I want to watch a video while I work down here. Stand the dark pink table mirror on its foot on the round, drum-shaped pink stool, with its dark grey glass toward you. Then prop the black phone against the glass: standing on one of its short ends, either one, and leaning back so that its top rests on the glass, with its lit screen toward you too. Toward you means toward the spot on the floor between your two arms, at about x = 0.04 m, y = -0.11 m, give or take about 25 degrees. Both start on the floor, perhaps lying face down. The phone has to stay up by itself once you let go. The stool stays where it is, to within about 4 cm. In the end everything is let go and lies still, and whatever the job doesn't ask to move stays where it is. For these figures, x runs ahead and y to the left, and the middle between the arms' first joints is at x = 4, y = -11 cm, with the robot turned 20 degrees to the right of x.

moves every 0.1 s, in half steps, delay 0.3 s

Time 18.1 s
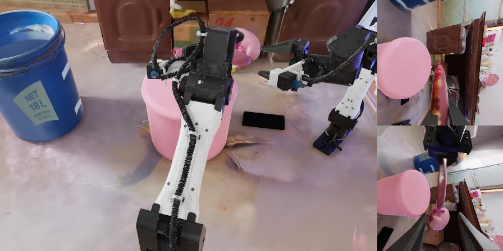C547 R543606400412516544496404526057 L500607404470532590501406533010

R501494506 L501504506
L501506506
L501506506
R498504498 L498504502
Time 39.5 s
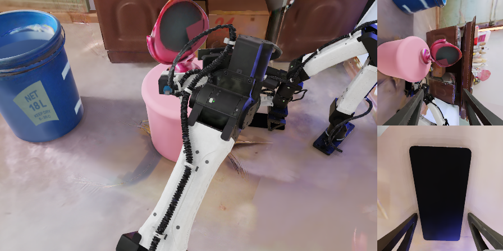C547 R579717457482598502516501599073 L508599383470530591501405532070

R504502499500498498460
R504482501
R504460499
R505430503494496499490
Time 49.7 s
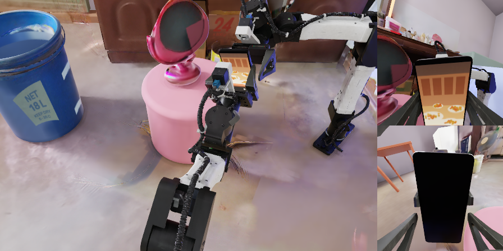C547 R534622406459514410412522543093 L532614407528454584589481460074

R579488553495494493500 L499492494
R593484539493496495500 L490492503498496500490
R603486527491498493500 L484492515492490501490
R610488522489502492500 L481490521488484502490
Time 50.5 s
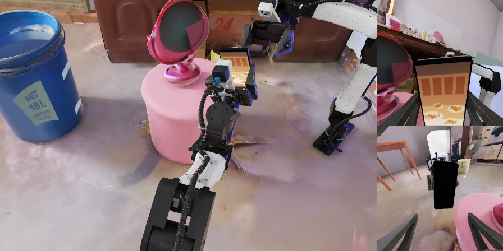C547 R551616427448516416418515554093 L531614411524460589592479466074

R517500489486492490500 L440512547460452514490
R513500490484492490500 L440522547458450514490
R509500493487494492500 L443532549456450515490
R503502495489496494500 L447544554452452515490
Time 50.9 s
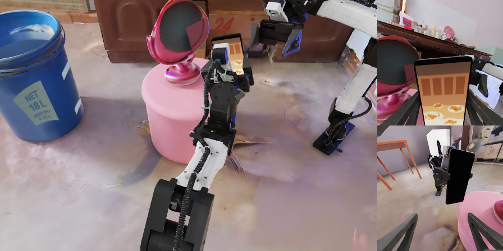C547 R553617426449515415417516553093 L525609417507473596597478487074

R500504500493498495500 L454558557448452518490
R498508500495500495500 L456564555448452518490
R496510503497500494500 L455562549448452518490
R496510503 L456558545450452518490
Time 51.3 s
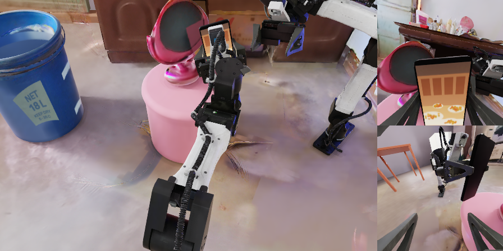C547 R555616425451512414416519550093 L518607423488487598598481509074

R496508503 L454554541450452516490
R498504502 L453552537450452516490
L448568534453456513490
L446582528457460510490
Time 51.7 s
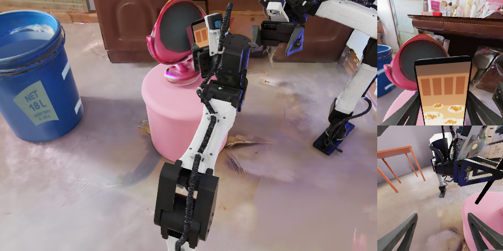C547 R554617425452512413416521550093 L512609431467505594594491533074

L452588519461468510490
L456584519471476508490
L462572514481482507490
L470558513488486504490
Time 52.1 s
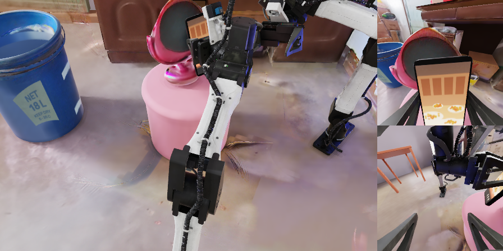C547 R554617425452512413416522550093 L507615436452519586587501549074

L478554513490488503490
L480550515492490503490
L480550515492492503490
L480554517494492503490
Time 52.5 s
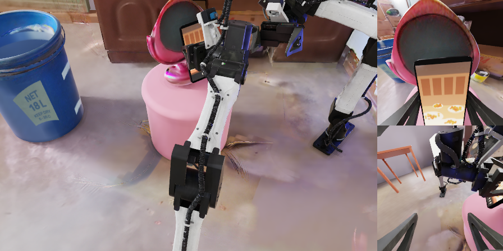C547 R554617425452512413416522550093 L504619437449522583586504551074

L481548519496492503490
L485538518500492502490
L486524516502494502490
L488524514500494502490
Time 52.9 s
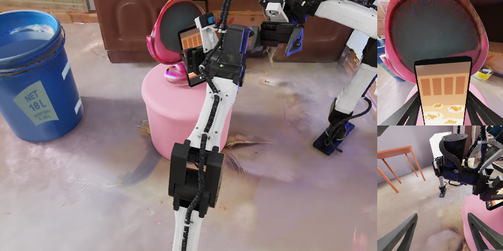C547 R554617425452512413416522550093 L503624438448524582585507552074

L488522512500494502490
L490522512498494502490
L490522512498494502490
L490524512498494502490
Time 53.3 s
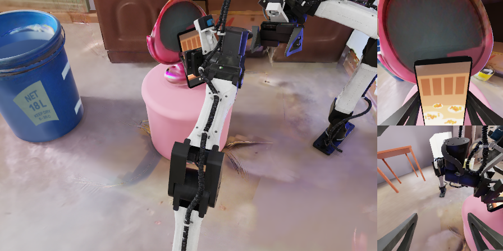C547 R554617425452512413416522550093 L503624438448523582585506553074

L490524512
L491522509
L495518507
L498508502
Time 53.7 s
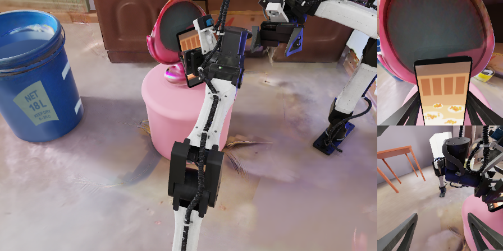C547 R554617425452512413416522550093 L502624439447523582584506553074

hold
L500496498
L502496498
L502496498
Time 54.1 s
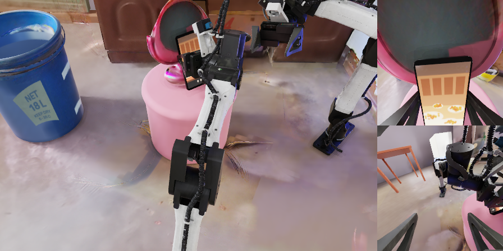C547 R554617425452512413416522550093 L501627440445523580583507555074

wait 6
L494504501
L486508504502498502490
L483512507
L479508507505498503490
L482496505506498501490
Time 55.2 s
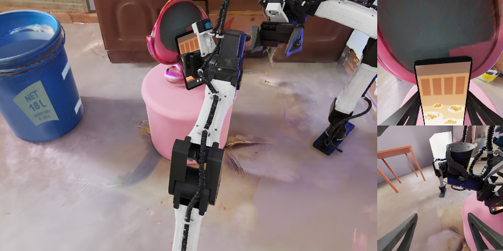C547 R554617425452512413416522550093 L501628440445523580583507555074

L486494502506498501490
L490494501
L490502503
L490502501
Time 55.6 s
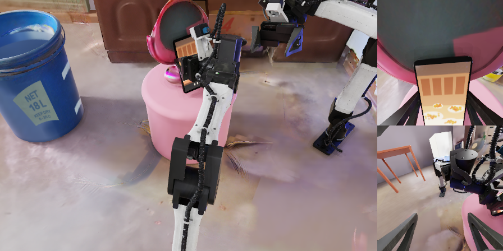C547 R554617425452512413416522550093 L499631441444523579582509556074

L490494500
L490494500
L491496497
L491496497
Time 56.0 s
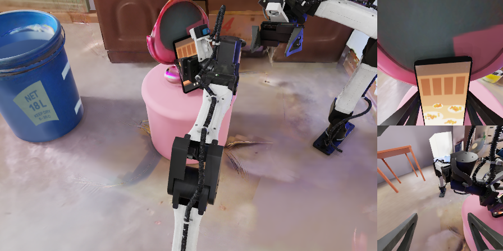C547 R554617425452512413416522550093 L499632442444522580582508556074

L491494497
L491496497
L493496497
L493496497
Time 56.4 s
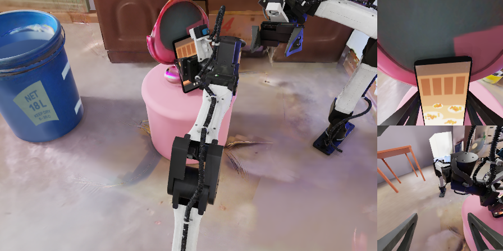C547 R554617425452512413416522550093 L499632442444521580582508556074

L495496497
L495496497
L495496497
L497496496
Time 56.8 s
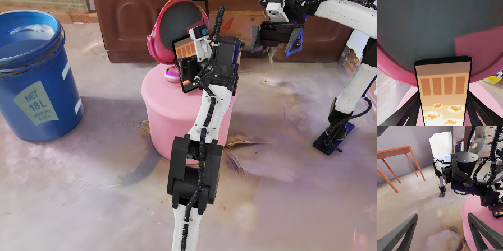C547 R554617425452512413416522550093 L498632442443521580582507557074

L499496496
L501496496
L503496495
L503496495
L504496497
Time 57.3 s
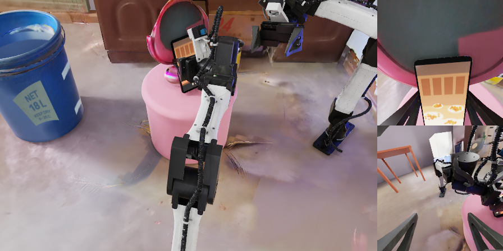C547 R554617425452512413416522550093 L497632442443521580582507557074

L504496497
L504496497
L504496497500502500521
L504496497500502500521
L504496497500502500518
L504506501
L507518507
